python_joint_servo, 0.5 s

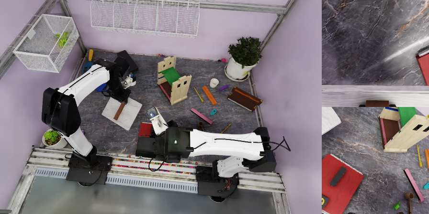R joints 92 85 83 -81 50 51, 120 -36 260, 76 11 -64, 42 -83 37, 36. L joints -19 96 80 -72 7 8, 287 184 136, -1 -13 -99, -47 -88 12, 18. Camera -160 -30 888, 50 3 -87, 10 -100 2
right.servo_j([1.608, 1.475, 1.453, -1.415, 0.870, 0.885])
right.gripper.move(0.036)
left.servo_j([-0.331, 1.678, 1.401, -1.259, 0.117, 0.147])
left.gripper.move(0.018)

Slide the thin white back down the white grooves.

right.servo_j([1.714, 1.585, 1.467, -1.456, 0.874, 0.999])
left.servo_j([-0.473, 1.639, 1.491, -1.287, 0.327, -0.349])
left.gripper.move(0.000)
